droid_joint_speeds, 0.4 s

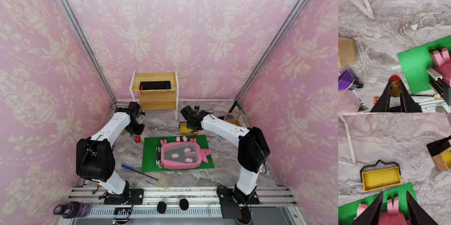R joints 37 111 87 -49 29 44, 392 -117 123, 49 -24 -84, -24 -96 14, 48. L joints -6 97 77 -62 1 11, 331 265 122, 12 -3 -99, -30 -95 -1, 18. Camera -51 64 797, 63 0 -77, 0 -100 0

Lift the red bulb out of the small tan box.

[0.10, 0.23, 0.32, -0.28, -0.38, -0.04, 0.43, -0.27, 0.28, 0.22, -0.22, -0.05, -0.26, 0.84]
